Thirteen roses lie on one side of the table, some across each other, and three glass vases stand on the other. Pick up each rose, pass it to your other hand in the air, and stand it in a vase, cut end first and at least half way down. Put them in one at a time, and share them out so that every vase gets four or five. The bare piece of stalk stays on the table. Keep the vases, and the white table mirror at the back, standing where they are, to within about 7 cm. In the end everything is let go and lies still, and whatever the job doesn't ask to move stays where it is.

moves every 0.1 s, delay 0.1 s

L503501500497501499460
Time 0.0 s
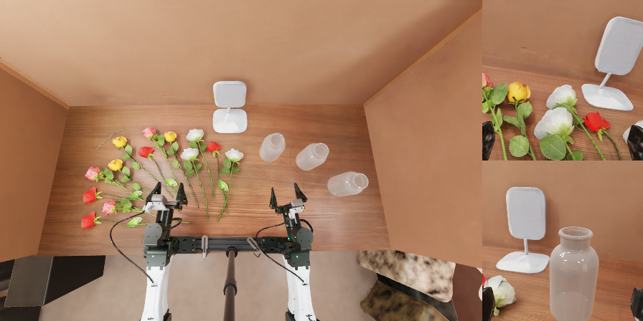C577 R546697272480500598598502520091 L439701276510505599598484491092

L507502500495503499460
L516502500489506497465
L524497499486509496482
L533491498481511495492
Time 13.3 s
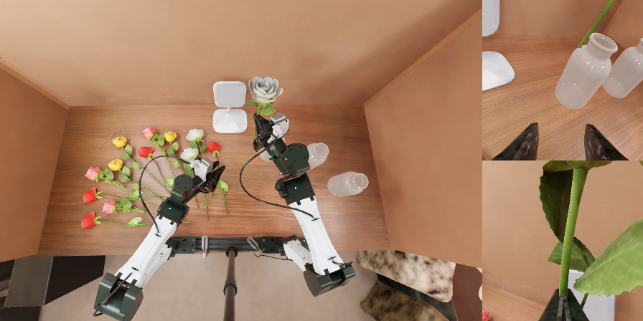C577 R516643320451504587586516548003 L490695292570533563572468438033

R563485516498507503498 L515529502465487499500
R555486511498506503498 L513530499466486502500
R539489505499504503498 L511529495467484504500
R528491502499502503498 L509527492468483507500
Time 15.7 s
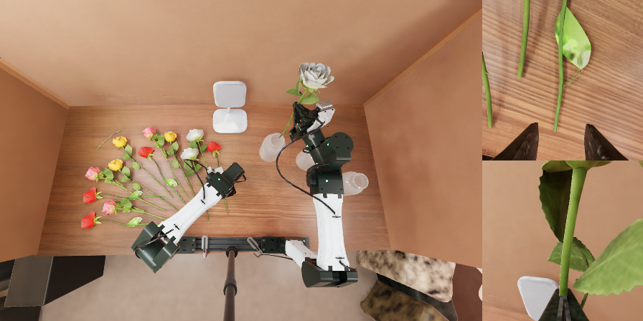C577 R543638327462506592591522536003 L488727267503600502595496530033

L501503500
R501498499501501501498 L501505500
R502501499 L500511500
R503505499502501502498 L499517499
R503514500 L498526497
R503527500499501502498 L494533493498501502500
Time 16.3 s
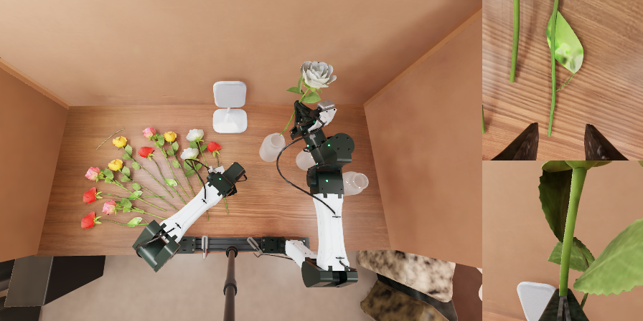C577 R543636327462502593591521537003 L490729268505600503595494530033

R501542502496501502498 L493537491498501503500
R501548503495500502498 L493537492498501503500
R501553504495500502498 L492535492497500502500
R502556506495500502498 L492533492497500502500
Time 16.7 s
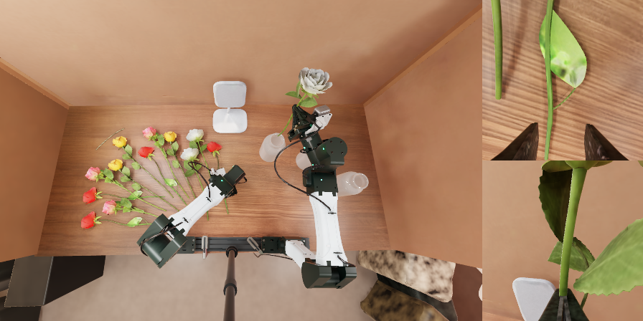C577 R544645328463501593591522536003 L490739268505600504596494529033

R501564507493500503498 L492530492497500502500
R500573508491500503498 L492528492497500502500
R499581508489499503498 L492524491497500502500
R498583505489499503498 L492521491498500502500
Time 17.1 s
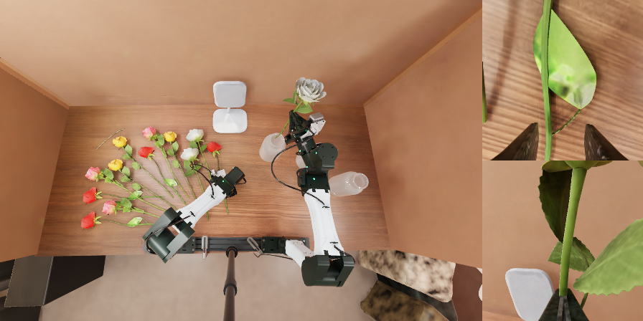C577 R545658330463499593590524536003 L490747268504600503596495529033

R498578500490499503498 L493516491
R497574497490499503498 L493514492
R497565495491499503498 L493511492
R498558493491500502498 L492510493
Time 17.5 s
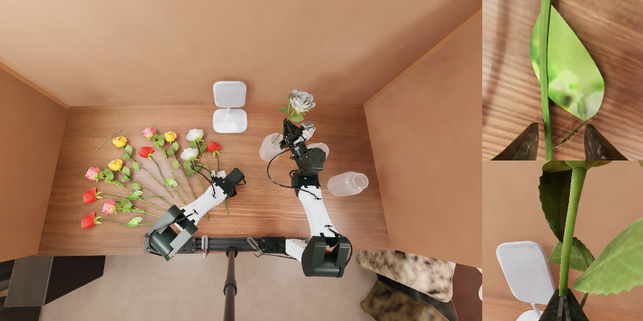C577 R545676331463502593590527535003 L490750268504600504596495529033

R498547493492500502498 L492509492
R498539494493500501498 L493508493
R498531495494500501524 L493508493
R499528495494500501524 L493508493
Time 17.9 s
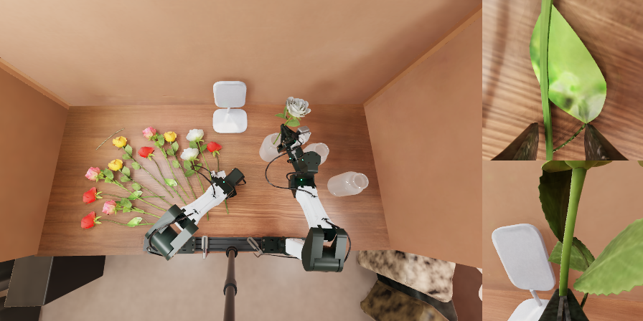C577 R544684330463504593589529535007 L490750267504600503596495529033

R500524494494500501515 L494506494498500501467
R500524492494500501500 L496503497499500501467
R503522487494500500500 L499501499499500500490
R505520482495500500500
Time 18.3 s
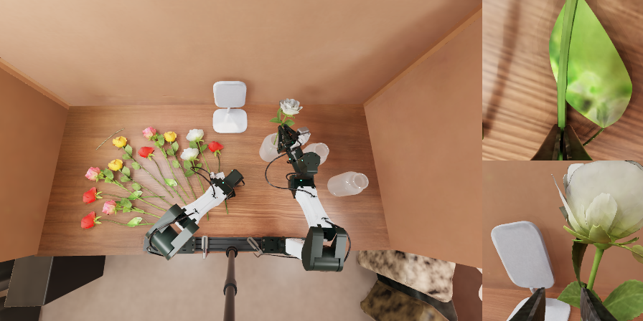C577 R545685329463505593589530534025 L488752266503600502596497529005

R508514473496499500500
R509507467
R508504462 L499498499
R506505459 L499495499
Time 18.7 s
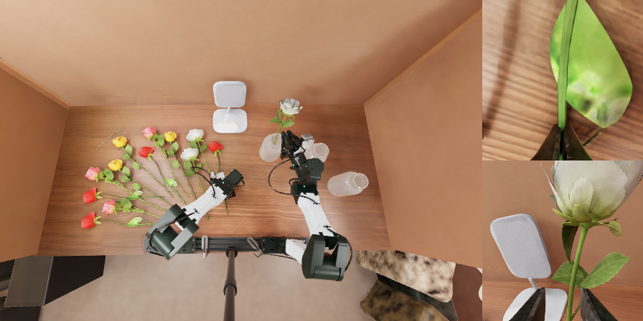C577 R548686322464506593589531533025 L488752266503600502596497529005

R498507458498497500500 L500485500
R491508458498496500500 L501475501
R481508458498495500524 L506463507503501495496
R474508459498495500524 L514452516508503490496
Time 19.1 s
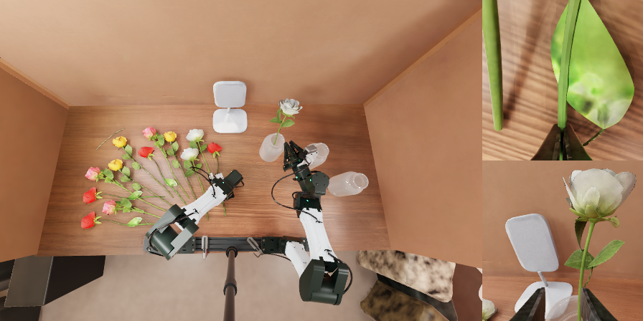C577 R549683310463505593589531534032 L485751264498600498596502529005

R468509459499494501512 L522447527514506483496
R465511459499494501500 L524446534517508479496
R469515460497495501500 L524451541521512476496
R472516462497496501500 L525455545525515475496
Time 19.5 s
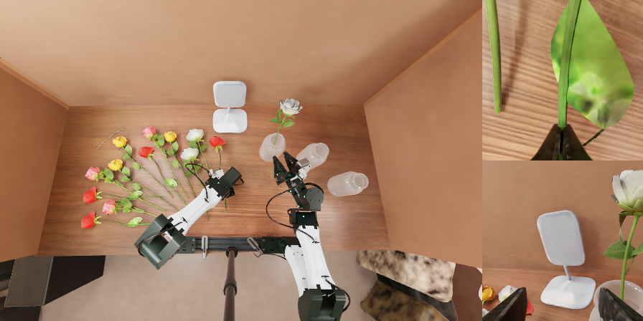C577 R538680296454502589585530543049 L490740270511599509596487524005

R475512468498497500500 L520456542528518477496
R477510474498497499500 L512458535529520480496
R479503482497498496500 L508454531531520483496
R479497488497498493500 L505449529534520485496
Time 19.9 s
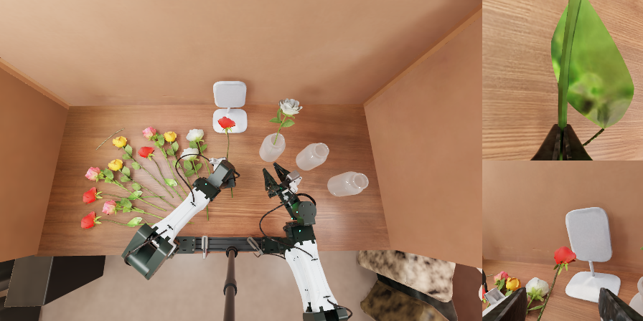C577 R528678285447501585582529550049 L498729286539585535590457502005

R478480495501498489500 L502443525536520488496
R478460498506497488500 L499441522537519491496
R478456498507497486500 L496439516539518494496
R478459496507496485500 L494437511540516496496
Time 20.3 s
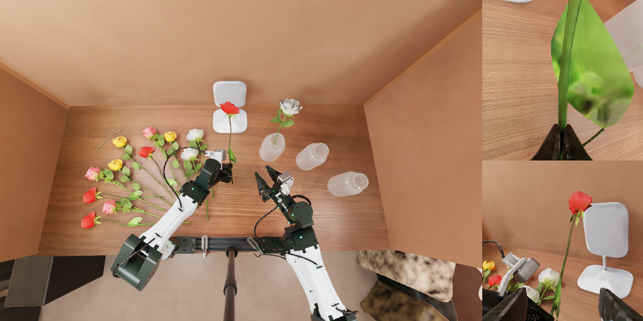C577 R520671282442508581580524555049 L499714298558559555581449470005

R478464494507496484500 L490436505540514498496
R479464491507496483500 L488435501541513500496
R481465488508496484500 L486438495540511502496
R483466488508496485500 L486442491539509504496
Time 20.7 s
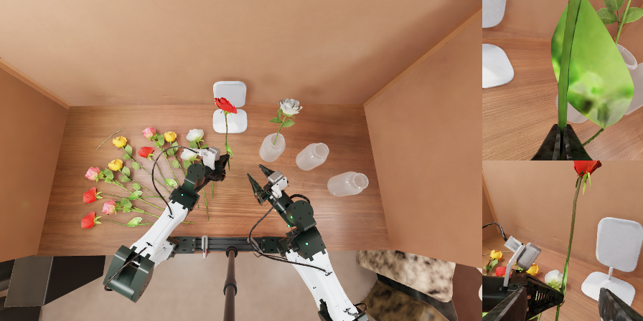C577 R512658278438515577578510562049 L496695302568529568573464442005

R487474490507497487500 L489451488533507504496
R490479491507497489500 L490459488528506505496
R493490495505499491500 L493470489520505504496
R495496498503499493500 L495476491515504503496
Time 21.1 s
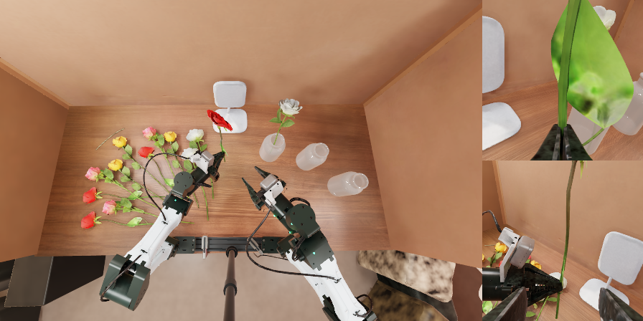C577 R508648274435518574575497566049 L492683302571507570571485431005

R497500500502500495500 L498481492511503502496
R497502501501500496500 L499482493508503501496
R497505502501501497500 L499483494507502500496
R496505502 L499482494506502500496
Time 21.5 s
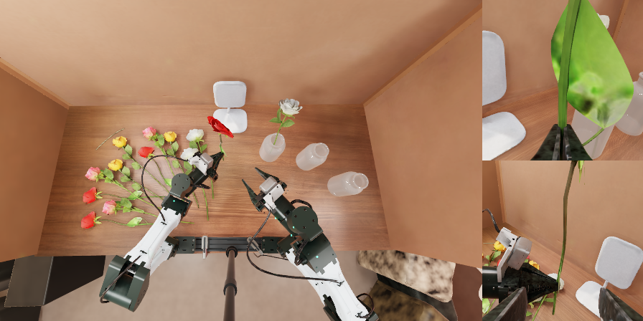C577 R508646273435518574574494567049 L491681301572505570570491429005

R496505502 L499483494506502500496
R496506502 L499483494506502500496
R498505502 L499487496505502500496
R499504502 L499492498503501500496
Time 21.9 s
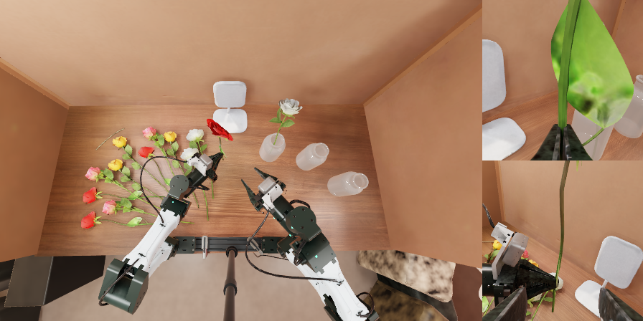C577 R507646273436518574575492566049 L491679300572502569569493428005

R499504501 L500496499
R499504500 L500496499
R499504500 L500497500
R499504500 L500498501
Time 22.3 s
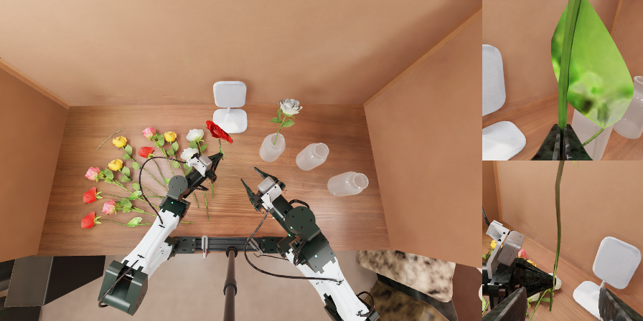C577 R507646273436518575575491566049 L491678299573501568568494427005

R499505500
R499505500
R499504501
R500503500
hold
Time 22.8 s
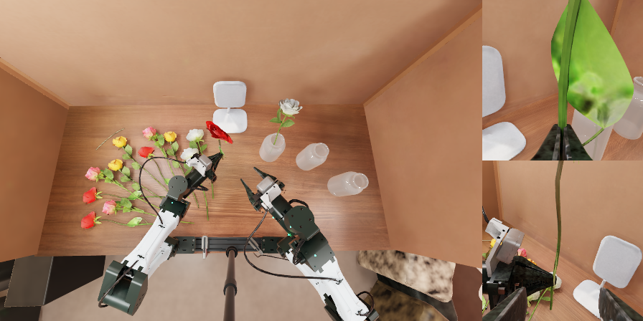C577 R507647273436519575575491566049 L491677299573501568568495427005

hold
hold
hold
hold
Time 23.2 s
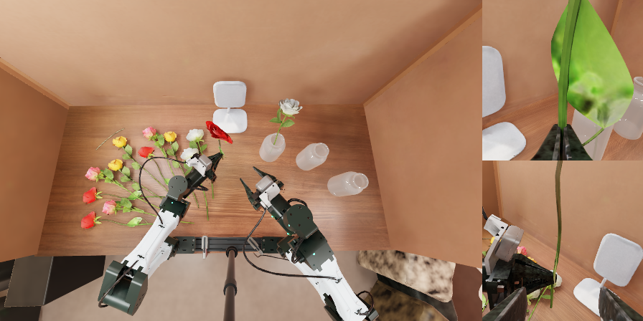C577 R507648274436520575575491566049 L491677299573501568568495427005

hold
R497500503501499501500
R493500506502499502500 L500499500
R486500513504499504500
R481501518506498506500
R474504523506497506500
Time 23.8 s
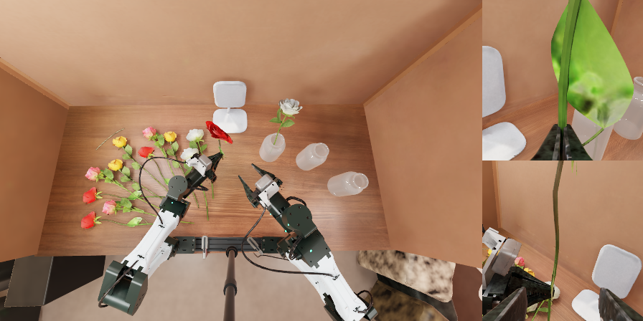C577 R505645277436511576575490565049 L491677299573501568568495427005

R469508527506497506500
R465508529504497505500
R465507528503497505500
R468503526501498503500
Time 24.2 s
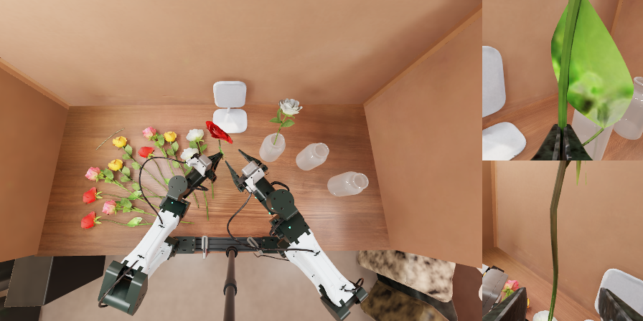C577 R494647288434500575575489566049 L491677299573501569568495427005

R471501525
R478491520501499503481
R485478514503500505481
R492475507503500505490
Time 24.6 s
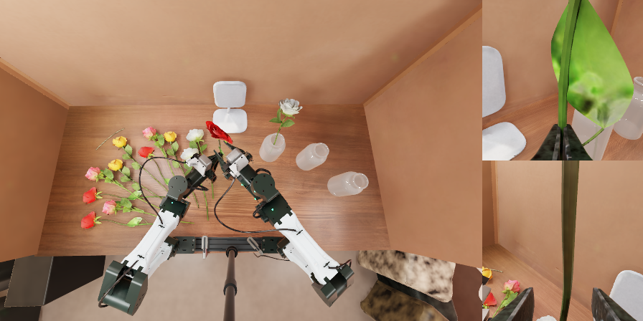C577 R485654297433503574573490567036 L491677299573501569568495427005

R495476504503500505500
R498478503503500504500
R499480502503500504500
R499481501502500504500
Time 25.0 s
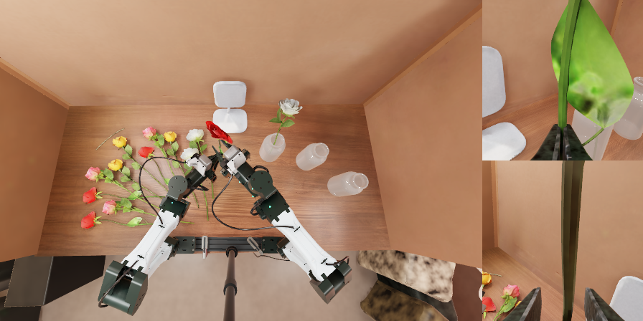C577 R484652298432502574573490568031 L491677299573501569568495427005

R499481501502500504500
R499482501502500504469
R500485500502500503469
R500492500501500502491
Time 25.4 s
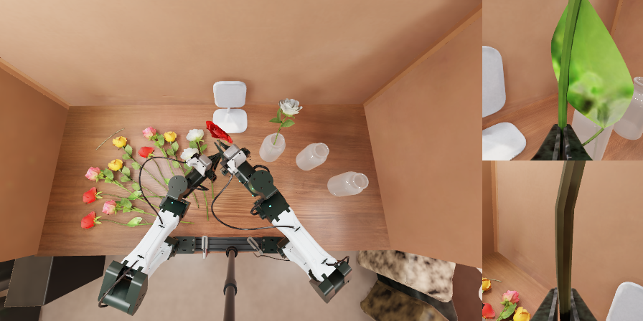C577 R483649298432499574573491567007 L491677299573501569568495427005

R500494500
R500495500
R500495500 L500502499
R501496500 L501503499
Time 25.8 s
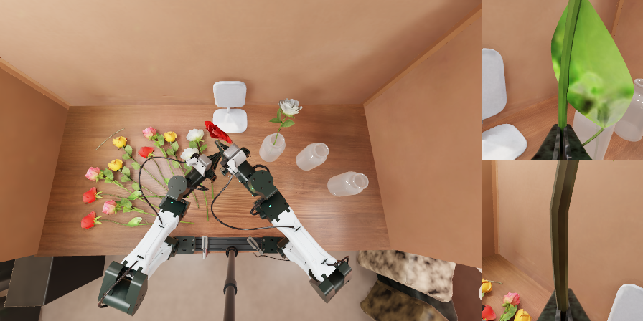C577 R483648298432499573573491568004 L491676300573500569569495428005

R501496500 L501503499
R501496501 L497503496499501500530
R502496501 L494502493499501500530
R508498507500502499496 L487505489498500499518
R514503514498504498496 L482510486496499499500
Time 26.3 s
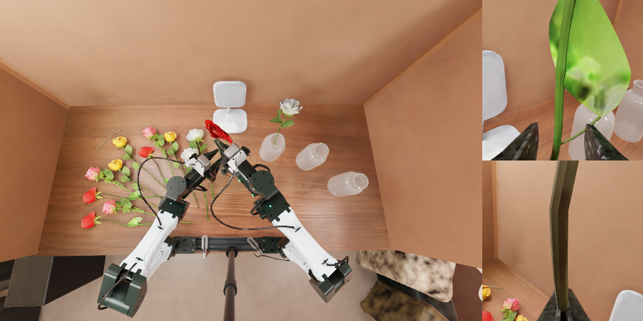C577 R483646298432496573573491567004 L490675299572499569569495428033

R526501525497506497496 L477523490489496500500
R536500534497508496496 L474531494484494500500
R548500541496510496496 L472539504478490499500
R555499542496510496496 L471545510473487499500
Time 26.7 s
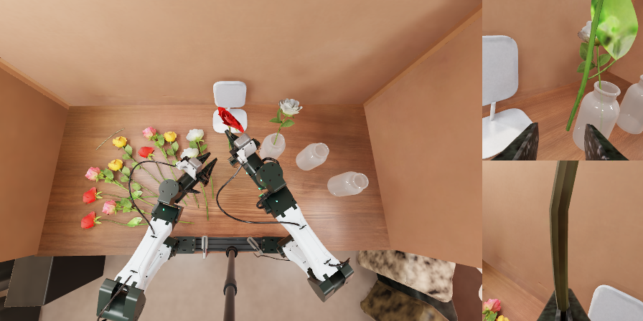C577 R493643307440499580580491560004 L482679297568507573573488433033

R563498541496510496496 L470550515469483499500
R565497538495509496496 L468545520469479499500
R564497531495508496496 L464540520470476500500
R562498525495507496496 L461539516470475501500
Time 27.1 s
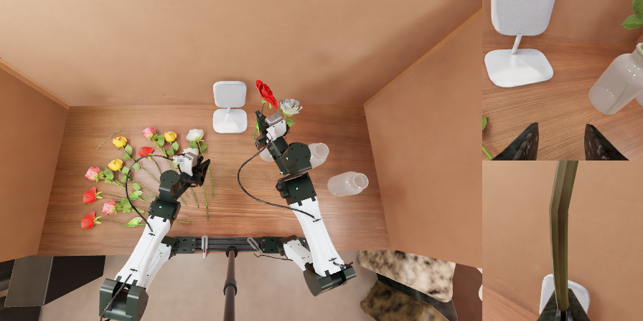C577 R517640321454504589588493546004 L473697299556537574583468454033

R552500517496505497496 L459539509471474502500
R544501513497504497496 L458538504471474503500
R528505508497501497496 L457536497471473505500
R518507505497500497496 L456534493472473507500
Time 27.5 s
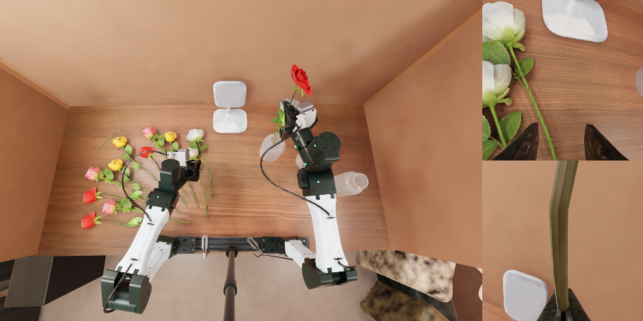C577 R536637327464507593593493536004 L461712298536567565592461490033

R507509502497498498496 L456529487472473508500
R503509501498498498496 L455527482472473510500
R501510501498498498496 L457521478474475511500
R501510501498498498496 L459517477476477511500
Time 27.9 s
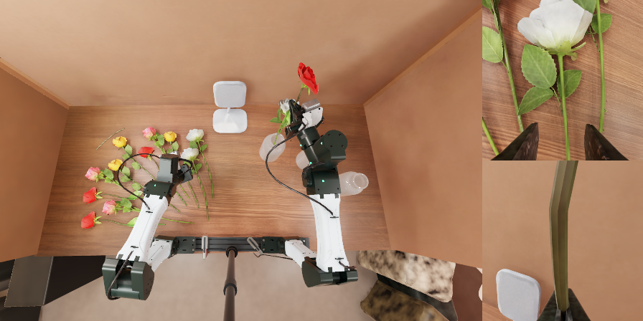C577 R539636327465507593593493536004 L448723290514590542593473526033

R502510501497498498496 L465511481480481510500
R502510502497498498496 L471507484484484510500
R501509502498499498496 L479505491490489508500
R500505501 L484504495494492507500
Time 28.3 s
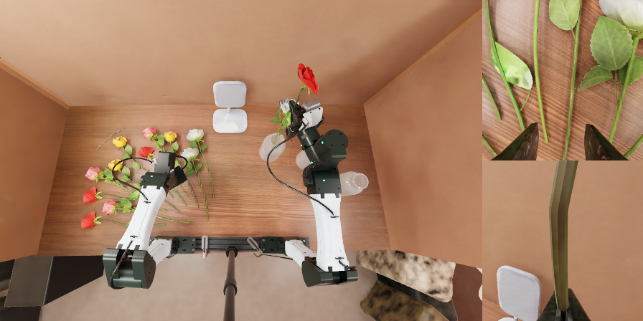C577 R539638328464509593593493537004 L438726282500598521588490546033

R500503500 L488504498496495505500
R500503500 L491504499497496504500
R500503500 L492503501498497503500
R501503500 L493504500498498503500
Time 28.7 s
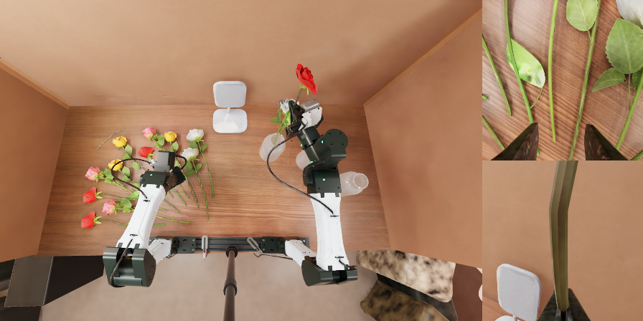C577 R539638328463509592592492538004 L436726281496598519586494550033

R501503500 L493504500498498503500
R500503500 L494504500497498503500
R500502500 L495503500498499502500
R500502500 L497502501
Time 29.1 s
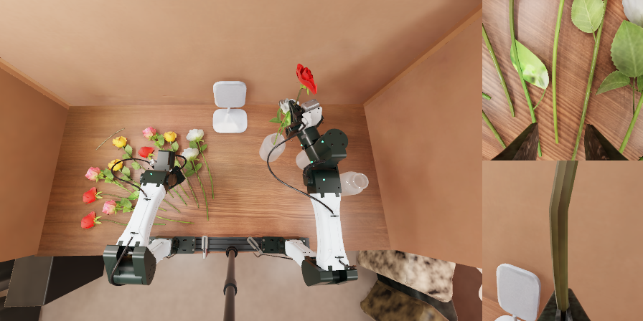C577 R539638328463509593592492538004 L435726281494598517586496551033

R500502500
R500502500
hold
R500502500
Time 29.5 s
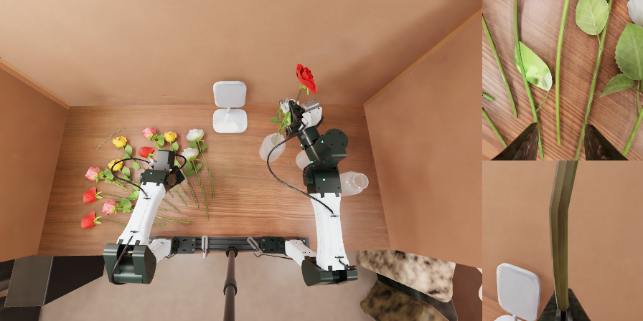C577 R539638328463509592592492538004 L435727281493598517586497552033

R500502500
hold
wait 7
R500501499 L499503500
R500503499 L498505500
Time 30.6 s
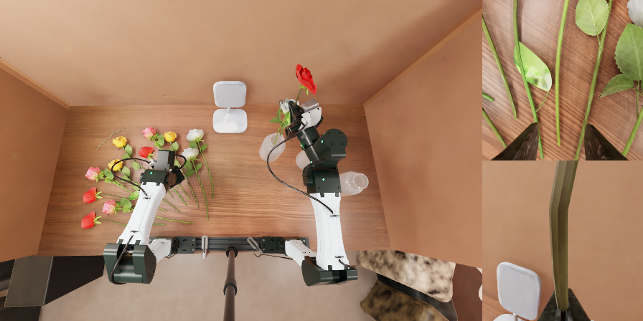C577 R539639328463510592592492538004 L435727281493598517586497552033

R499508499 L497512500
R500509499 L496519498
R500516498 L495529495496501500500
R499520497 L495536491494502500500
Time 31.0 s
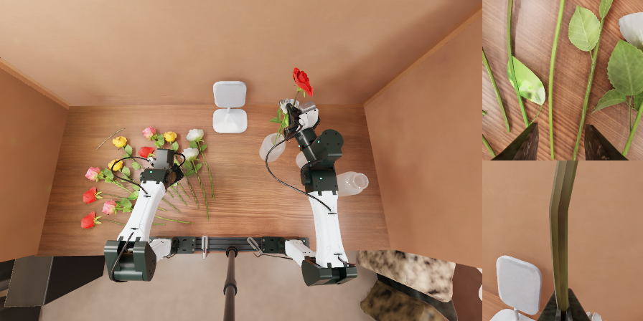C577 R539645329463512592592493538004 L434729285493597521585494552033

R500526496 L495539491494502500500
R500529497501500500496 L495539490495502500500
R499534497500500500496 L497537490495502499500
R500538498499500499496 L498535489495502499500
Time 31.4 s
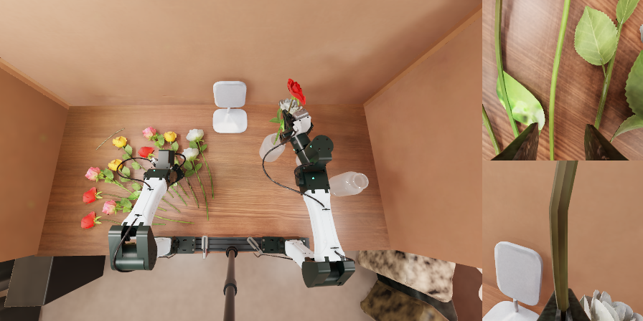C577 R539657329463512592592493538004 L431739287493598521585495552033

R500543497498500499496 L499531489495502499500
R501546497498500498496 L500528488495502499500
R502549497497500498496 L501523488495502499500
R503551497497500498496 L501519487495501499500
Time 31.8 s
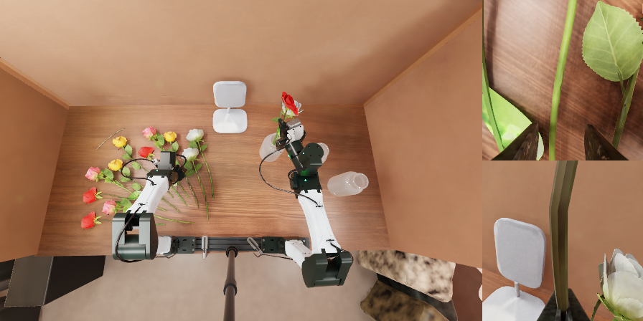C577 R538672328463514592592493538004 L430747288493598520586496551033

R503549498496500498496 L501515487496501499500
R503546498496500497496 L501512488496501499500
R502534498498499498496 L502510487496501499500
R502526499499499498496 L502509488496501499500
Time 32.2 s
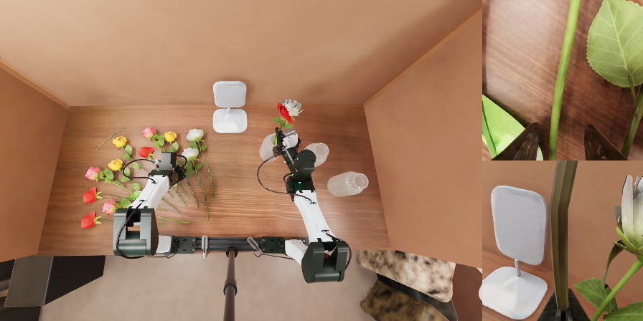C577 R539687326464518592592494538004 L430750288493598519586496551033

R501517499499499498522 L502508488497501499500
R500511500499499499522 L502508488497501499500
R500505500500499499515 L502508487496501499500
R501504500 L502505490497501499500
